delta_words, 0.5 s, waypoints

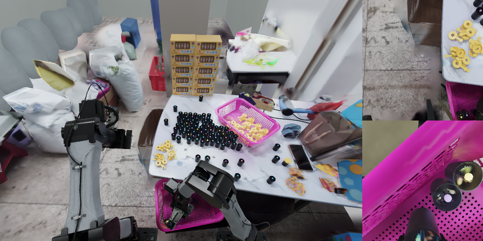R -8 961 217, -14 96 -24, -86 0 51, 27. L -246 529 379, 1 87 50, 100 0 -2, 92. Camera 846, 0 74 68, 100 0 0

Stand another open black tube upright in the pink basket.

R right 2 down 28 near 5 tipaway 0 close 11 L right 0 tipaway 0
